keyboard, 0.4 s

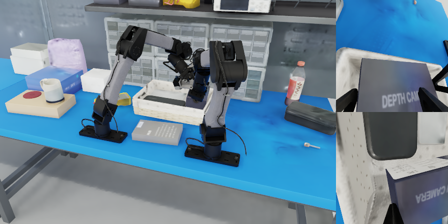R 123 539 1090, -8 89 44, 37 -38 85, 0. L 140 515 1199, 64 65 -41, -29 -30 -91, 88. Camera 635, 0 48 88, 100 0 0

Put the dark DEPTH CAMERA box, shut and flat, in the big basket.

R> f6 w2 L> d1 f8 w1
